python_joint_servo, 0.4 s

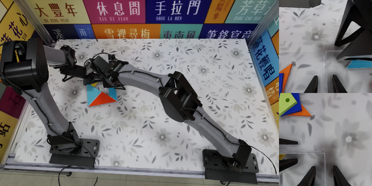R joints 62 151 133 -46 18 44, 331 197 16, 46 21 -86, 25 -96 -10, 32. L joints 13 115 59 -31 51 87, 347 263 16, 21 -74 -64, -96 -26 -1, 28. Camera -92 1 726, 45 8 -89, 9 -99 -4
right.servo_j([1.077, 2.641, 2.317, -0.796, 0.313, 0.763])
right.gripper.move(0.032)
left.servo_j([0.230, 2.000, 1.036, -0.541, 0.887, 1.512])
left.gripper.move(0.028)

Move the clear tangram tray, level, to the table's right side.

right.servo_j([1.076, 2.643, 2.322, -0.805, 0.310, 0.773])
right.gripper.move(0.016)
left.servo_j([0.230, 2.005, 1.049, -0.566, 0.883, 1.526])
left.gripper.move(0.016)
